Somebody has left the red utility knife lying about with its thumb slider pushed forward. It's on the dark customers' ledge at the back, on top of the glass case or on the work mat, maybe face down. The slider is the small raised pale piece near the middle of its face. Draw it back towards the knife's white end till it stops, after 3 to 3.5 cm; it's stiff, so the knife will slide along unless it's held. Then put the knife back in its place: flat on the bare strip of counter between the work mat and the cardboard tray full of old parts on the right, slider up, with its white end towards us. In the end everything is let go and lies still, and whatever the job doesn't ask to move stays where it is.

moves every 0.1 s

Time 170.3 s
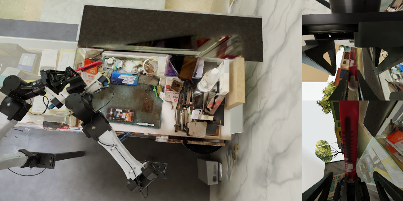C578 R423694318458523588508597478092 L424692317592503540505598480019

R505500503
R503499501
R502499501
hold
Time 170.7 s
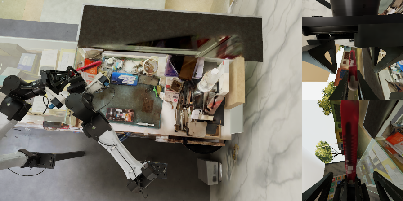C578 R424694319459523588508597478092 L424692317592503540505598480019

hold
R509499505501504499500
R515499509501508498500
R518499510501510498500
R513499507501507498500
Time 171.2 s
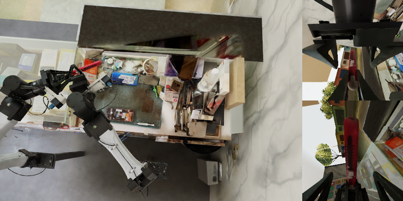C578 R428694321466523591507597478092 L424692317592503540505598480019

R511499507501507499500
R511499507501506499500
R511499507501506499500
R510500507501506499500
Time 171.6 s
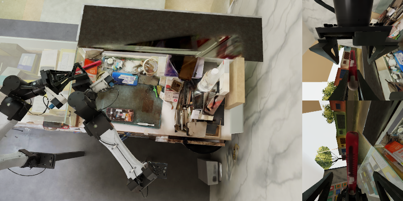C578 R432694322471523593507597479092 L424692317592503540505598480019

R508500506501506499500
R508500506501505499500
R507500506501505499500
R505500506501503499500
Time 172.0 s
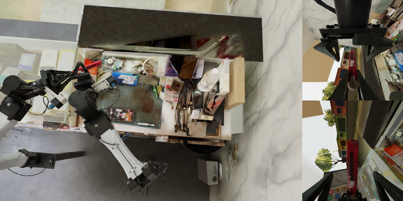C578 R434694323476522595507598479092 L424692317592503540505598480019

R502500504
R500501504
R499501503
R499501503
R499501503
R499501503
R499502503
R499502503
